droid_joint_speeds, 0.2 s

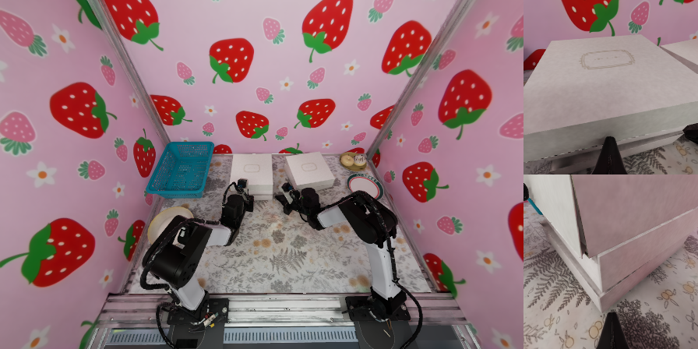R joints 30 128 57 50 -21 -8, 436 8 31, 59 74 -33, 78 -62 0, 0. L joints -24 100 34 48 -11 -3, 422 153 106, 93 -21 -29, -22 -98 0, 0. Camera -51 89 798, 64 -1 -77, -1 -100 0

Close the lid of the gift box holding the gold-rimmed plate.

[-0.02, 0.00, 0.00, -0.01, 0.01, 0.00, 1.00, 0.03, 0.05, 0.06, -0.04, 0.02, 0.00, 1.00]
